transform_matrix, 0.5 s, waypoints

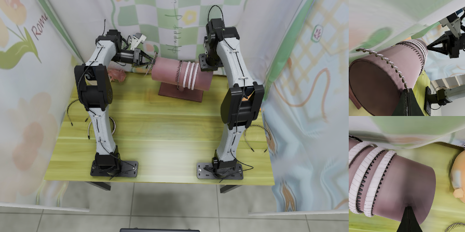R 404 -169 210, 26 3 -96, 16 -99 1, 0. L 446 81 209, 7 -96 -28, -50 -28 82, 3. Camera -185 -21 885, 46 0 -89, 2 -100 2
right matrix: 0.952 0.157 0.264 0.404 0.154 -0.988 0.032 -0.169 0.266 0.010 -0.964 0.210; gripper: 0.000
left matrix: 0.863 -0.499 0.074 0.446 -0.079 -0.279 -0.957 0.081 0.498 0.820 -0.280 0.209; gripper: 0.003

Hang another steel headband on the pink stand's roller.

right matrix: 0.968 0.165 0.187 0.401 0.162 -0.986 0.033 -0.163 0.190 -0.002 -0.982 0.180
left matrix: 0.867 -0.496 0.058 0.433 -0.072 -0.240 -0.968 0.063 0.494 0.835 -0.244 0.217; gripper: 0.000
